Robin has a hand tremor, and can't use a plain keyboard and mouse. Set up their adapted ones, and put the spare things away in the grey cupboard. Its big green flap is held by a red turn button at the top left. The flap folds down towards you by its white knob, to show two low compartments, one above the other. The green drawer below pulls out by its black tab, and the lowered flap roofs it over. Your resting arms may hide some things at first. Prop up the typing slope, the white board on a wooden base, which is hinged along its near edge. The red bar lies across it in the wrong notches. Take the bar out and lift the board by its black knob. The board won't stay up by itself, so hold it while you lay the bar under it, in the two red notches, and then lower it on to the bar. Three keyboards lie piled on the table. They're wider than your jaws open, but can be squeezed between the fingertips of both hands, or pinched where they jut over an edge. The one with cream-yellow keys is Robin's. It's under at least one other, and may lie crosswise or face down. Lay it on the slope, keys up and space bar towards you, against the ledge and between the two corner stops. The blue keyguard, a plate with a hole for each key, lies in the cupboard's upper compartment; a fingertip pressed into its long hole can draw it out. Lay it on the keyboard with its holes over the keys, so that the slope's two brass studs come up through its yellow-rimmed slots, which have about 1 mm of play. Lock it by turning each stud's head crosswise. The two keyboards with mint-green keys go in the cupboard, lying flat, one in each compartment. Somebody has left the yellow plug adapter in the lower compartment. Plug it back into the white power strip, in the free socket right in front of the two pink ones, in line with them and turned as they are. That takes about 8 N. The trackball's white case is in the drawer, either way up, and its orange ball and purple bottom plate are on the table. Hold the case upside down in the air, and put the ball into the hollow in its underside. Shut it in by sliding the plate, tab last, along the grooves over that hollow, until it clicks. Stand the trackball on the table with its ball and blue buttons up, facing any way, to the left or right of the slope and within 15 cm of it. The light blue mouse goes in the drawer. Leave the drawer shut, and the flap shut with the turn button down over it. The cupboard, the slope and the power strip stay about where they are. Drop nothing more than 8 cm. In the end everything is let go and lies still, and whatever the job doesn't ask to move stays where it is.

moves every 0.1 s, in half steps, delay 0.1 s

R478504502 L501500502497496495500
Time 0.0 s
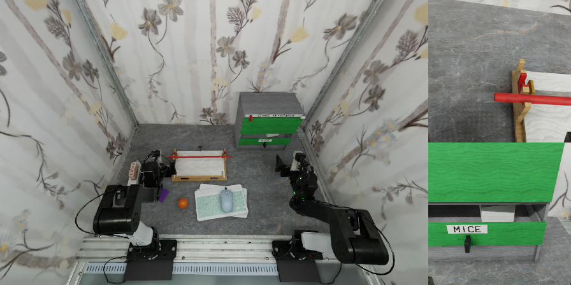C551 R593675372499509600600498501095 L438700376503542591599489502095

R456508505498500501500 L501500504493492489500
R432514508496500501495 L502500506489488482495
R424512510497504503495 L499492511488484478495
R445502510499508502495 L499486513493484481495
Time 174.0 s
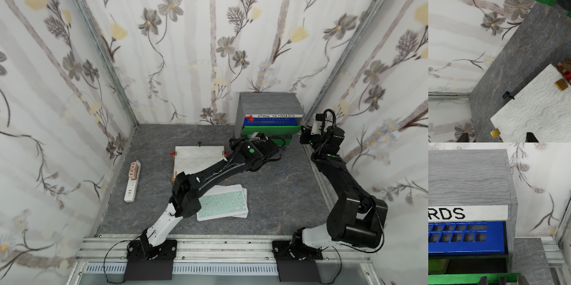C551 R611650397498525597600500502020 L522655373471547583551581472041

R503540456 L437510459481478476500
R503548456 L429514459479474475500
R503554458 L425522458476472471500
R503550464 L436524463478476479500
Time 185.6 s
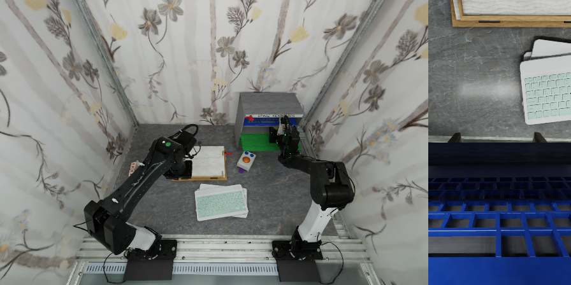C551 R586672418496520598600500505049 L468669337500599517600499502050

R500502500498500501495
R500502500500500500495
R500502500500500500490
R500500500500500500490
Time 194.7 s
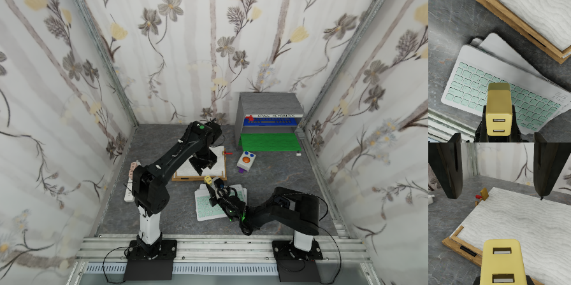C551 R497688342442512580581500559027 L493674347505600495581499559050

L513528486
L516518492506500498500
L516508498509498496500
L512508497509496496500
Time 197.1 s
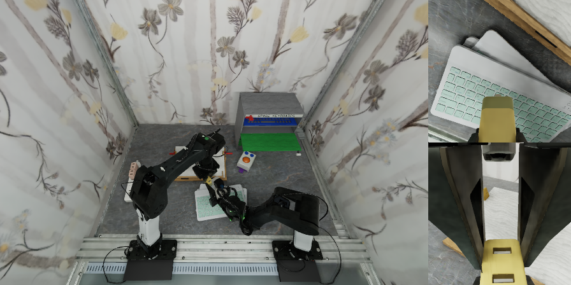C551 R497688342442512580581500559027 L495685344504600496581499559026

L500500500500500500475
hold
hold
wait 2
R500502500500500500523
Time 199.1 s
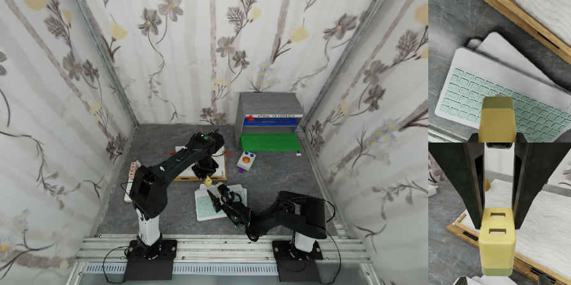C551 R501689336441514579580498560049 L493685344503600495582500557026

R501482498502502506500 L403468492498520499490
R501482498502502506500 L401474487496524499490
R499486498 L403484486496526499490
R500492500 L406492488496526499490
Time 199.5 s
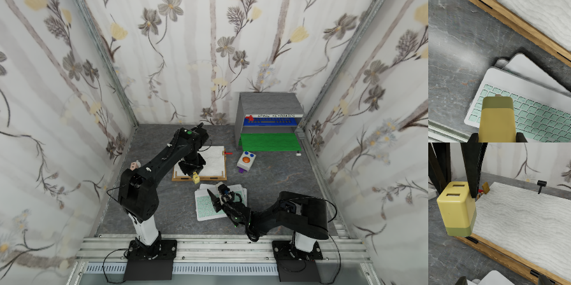C551 R501687336442513580581499559049 L479681346504600495585500553026

L406494490495528497490
L437492490497522497490
L437494490497524497490
L433496489497524497490
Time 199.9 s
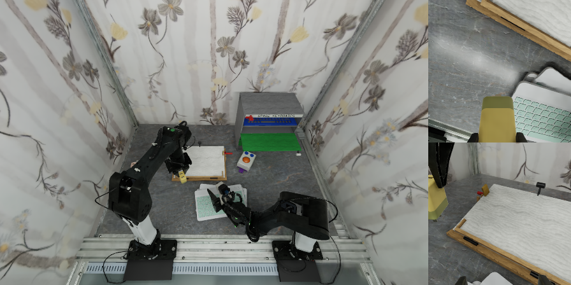C551 R501687336442512580581499559049 L465681346503600493588500547026

L416498489498526499490
L435496490498518499490
L437496490498522499490
L431500491498524499490
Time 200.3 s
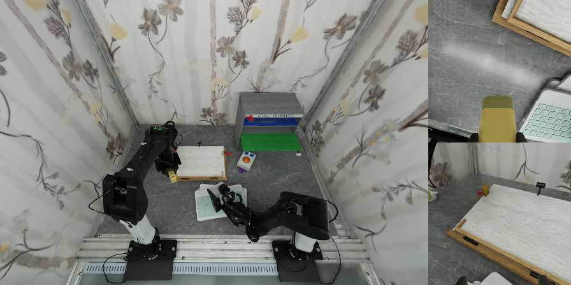C551 R501687336442512580581499559049 L454681347504600491591500541026

L415502491498526499490
L431502491498518501490
L435502490498522501490
L431506491498524501490
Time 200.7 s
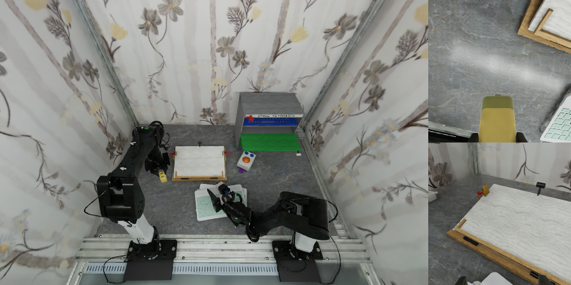C551 R501687336442512580581499559049 L442682347504599491594499534026

L417508493498526499490
L434508493496520501490
L435512496496522501490
L432518501494524500490
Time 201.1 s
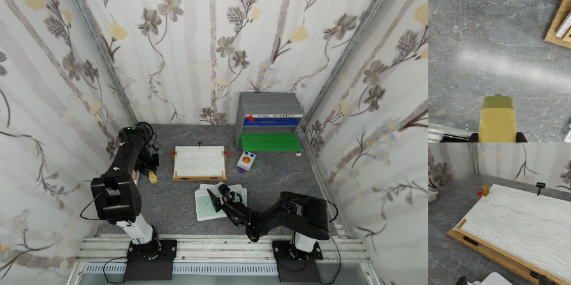C551 R501687336442512580581499559049 L431682346503599491596499528026

L419522505494526500490
L433516505498518501490
L435510511501522502490
L429508514502524501490
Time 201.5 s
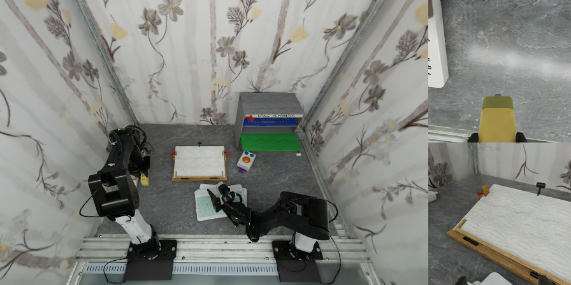C551 R501687336442512580581499559049 L421686345503599486598500521026

L415514516502524499490
L429514513500518500490
L439514512501518502490
L450510513502518501490
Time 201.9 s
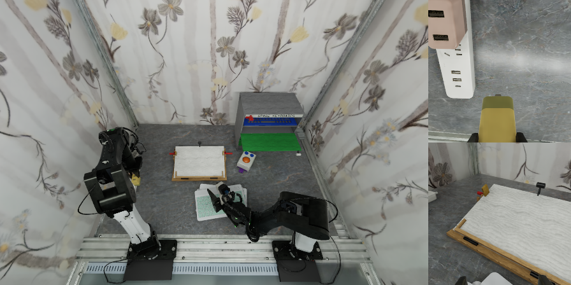C551 R501687336442512580581499559049 L410688346503599485599499514026

L450510515502518501490
L449510511502514499490
L457508511502512499490
L466508511502510499490
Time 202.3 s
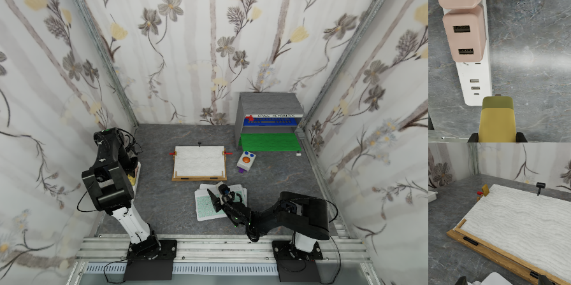C551 R501687336442512580581499559049 L403690347502599485600499507026

L472506512502510501490
L474506511502508501490
L473508509502506501490
L471508510
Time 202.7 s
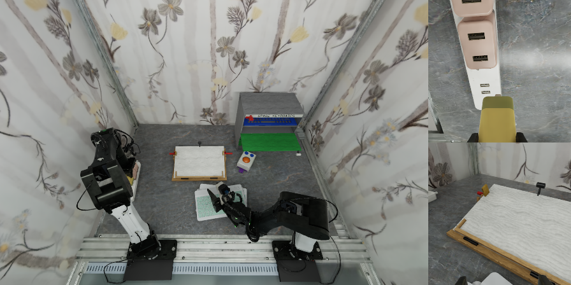C551 R501687336442512580581499559049 L400691347502599485600499504026

L471508510502506501490
L478506510
L484502508
L487500507
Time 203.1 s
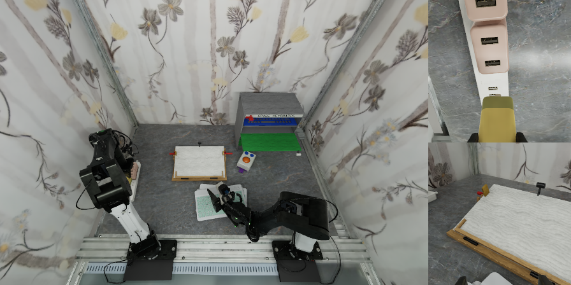C551 R501687336442512580581499559049 L398692348501599485600499502026

L489500507
L489500507
L489500507
L489500507
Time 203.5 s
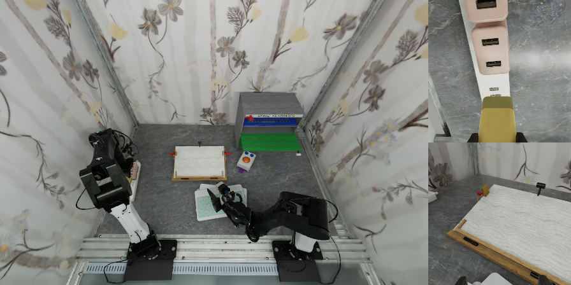C551 R501687336442512580581499559049 L398692348501599485600499501026

L493502504
hold
hold
hold
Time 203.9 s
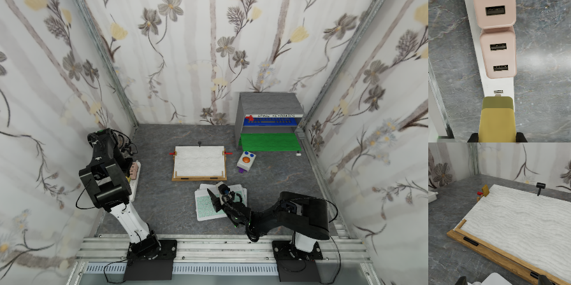C551 R501687336442512580581499559049 L396692349501599486600499501026

hold
L504510501499494498490
L507520502499490498490
L509528504499486498490
L513534501499484498490
L514530498498486499490
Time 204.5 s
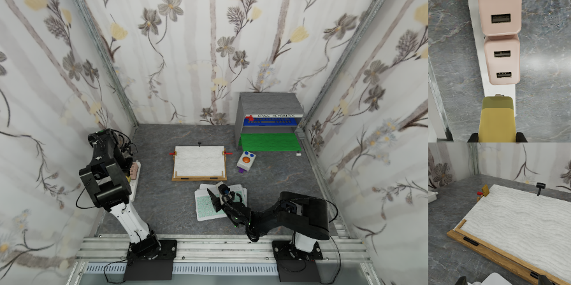C551 R501687336442512580581499559049 L396693350500599487600500503026

L515528500498488499490
L513526503499490498490
L513522501497494497490
L513522501497496497490
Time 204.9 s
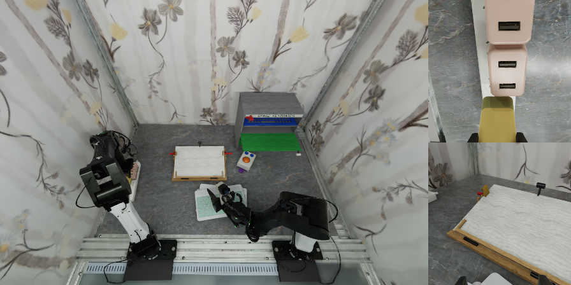C551 R501687336442512580581499559049 L396696350500599487600501508026

L513522503
L511522503
L513522503
L515520500
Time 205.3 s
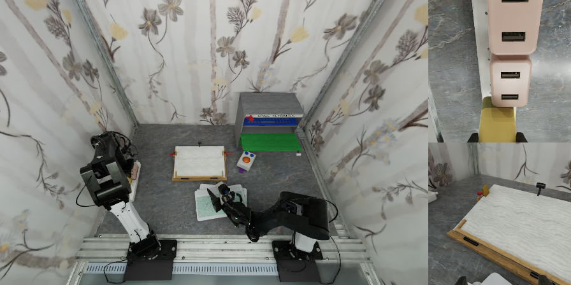C551 R501687336442512580581499559049 L395698351500599487600501509026

L516518498
L516514498
L515512496
L517512495497498495490
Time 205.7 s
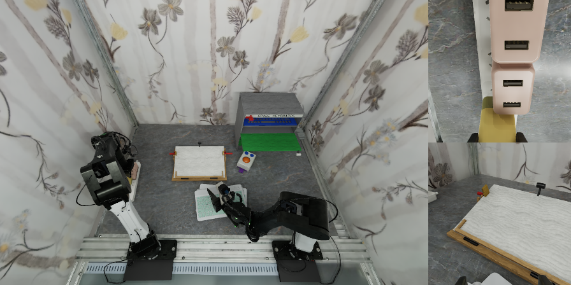C551 R501687336442512580581499559049 L395699351500599487600501509026

L517510495
L515510496
L512506497
L508504498
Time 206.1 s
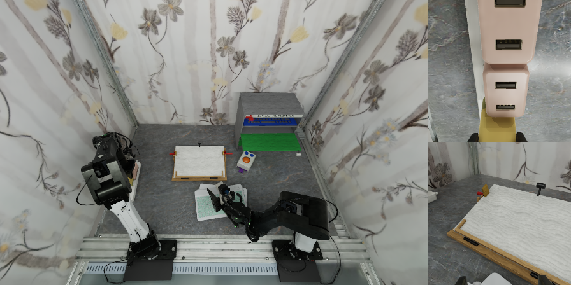C551 R501687336442512580581499559049 L397700351502599486600500510026

hold
hold
hold
hold
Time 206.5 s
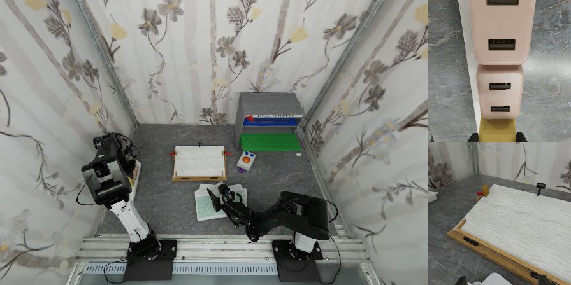C551 R501687336442512580581499559049 L397701351503599486599499510026

hold
L501500502
hold
L501502504
L501504504
L501502504
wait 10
L497500503
L497500503
L497500505
L497500505
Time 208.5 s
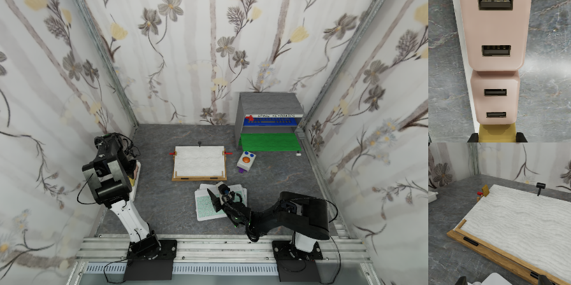C551 R501687336442512580581499559049 L398701351503599485599499510026

L497502505
L497504505
L497506505
L499510502
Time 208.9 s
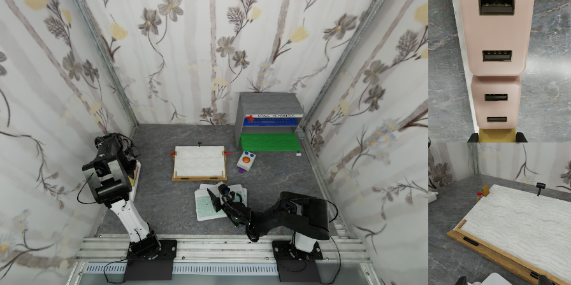C551 R501687336442512580581499559049 L397702351503599485599499510026

L501516502
L502522499
L502530499498500499490
L504534499
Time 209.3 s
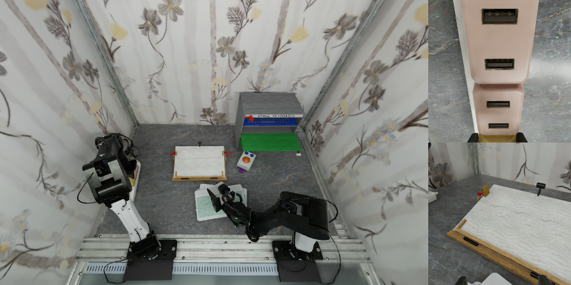C551 R501687336442512580581499559049 L397703352502599486599499510026

L504540499497500497490
L504548499495500495490
L504546499495500495490
L506544498495500495490
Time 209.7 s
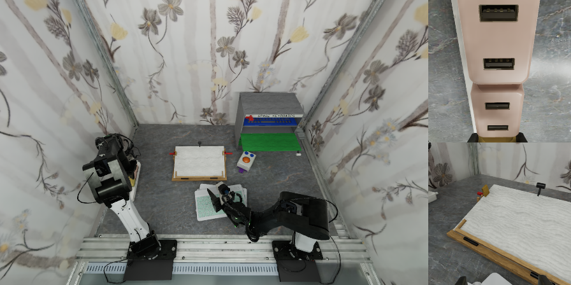C551 R501687336442512580581499559049 L397704352503599485599499510026

L504538499
L500500500500500500490
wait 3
L500502500500500500517
L500502500500500500517
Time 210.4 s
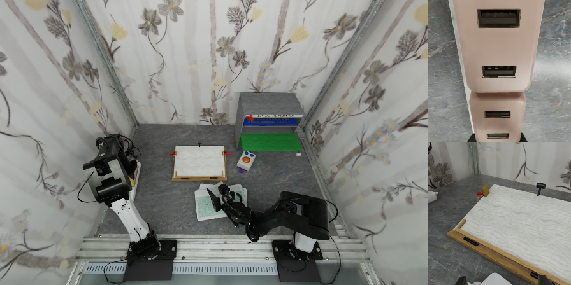C551 R501687336442512580581500559049 L397704352503599485599499510026

L500502500500500500515
hold
hold
hold
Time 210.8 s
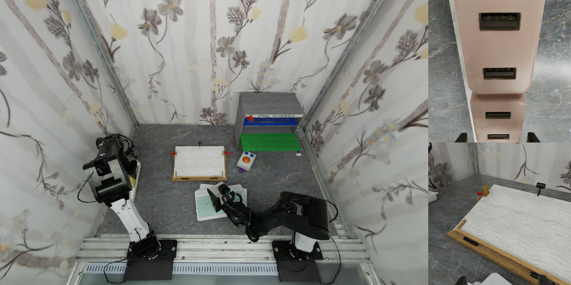C551 R501687336442512580581500559049 L397704352503599485599499510042

hold
R509504502491502498500 L500484494
R518510504484502496500 L499466490
R530514503473504493500 L500448485
R538528502466504488500 L498432484
R549546499456506481492 L513436480503500495500
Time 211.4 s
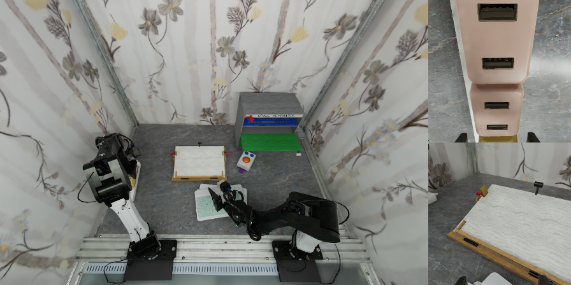C551 R503684336442516580582504558049 L397702352503599484599498510042

R557562497446506475492 L528444474504500491500
R561570494441504472491 L555450465508498481500
R560570492439504473495 L575458455509496473500
R546564488452502475500 L566468460508498475500
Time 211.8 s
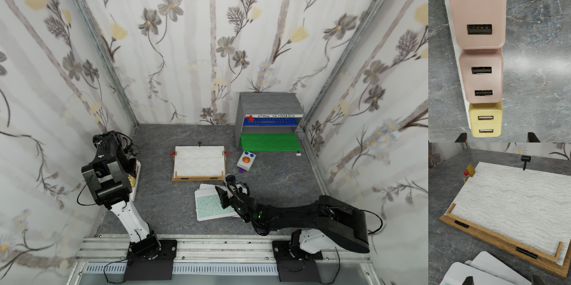C551 R510686338446535576584512554039 L401697349508599486599493511042

R543564482455502477495 L573474462509496473500
R541558483457502478500 L578480465511496472500
R544546488458502482500 L588484458512494468500
R546536492459504484500 L592484465516494467500
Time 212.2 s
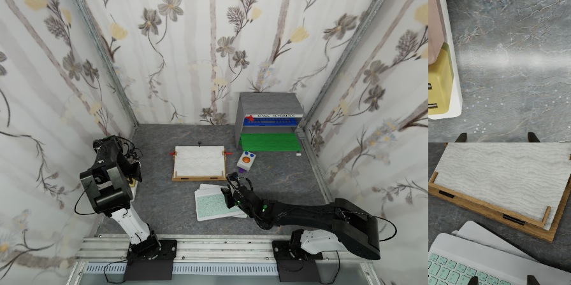C551 R516692337451554568586515550033 L412696342522597487597480513042

R544534488457504485500 L594486471518494466500
R543536484456502483500 L592490474518494466500
R545536482456502483492 L592494474518494466500
R546536480454502483492 L593494476518494464500
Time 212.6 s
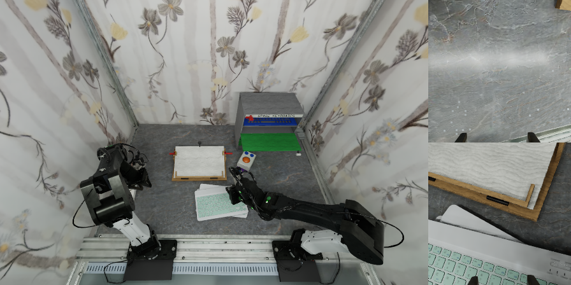C551 R522694339456568559588519544031 L425697336537592492592464515042

R546534480457502485495 L591494476518492466500
R544534480457502485500 L591496478519492464500
R546536478455500485500 L594498479519492464500
R543536476454500483500 L590498480519492464500
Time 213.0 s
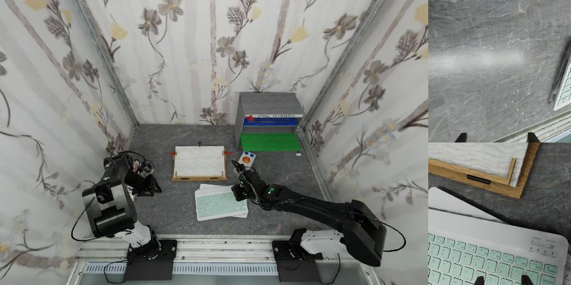C551 R528696339461579547590522538025 L439698330552585497585449516042

R543540474454500483500 L590500482519492464500
R544544472452498482500 L591500484519490464500
R544542472454498481500 L589500485519490464500
R545542474454498481500 L588502487521490461500
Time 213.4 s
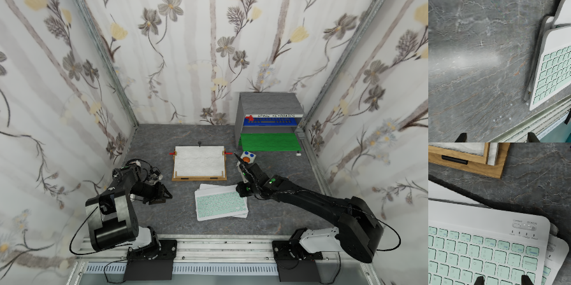C551 R535699339467589530592524529025 L454702323566575503574434516042

R542540470454498483500 L582504491521490461500
R540538471457498485500 L577502494519490464500
R532534471463496487500 L559496503520492472500
R523530471468496488500 L548492510518492475500
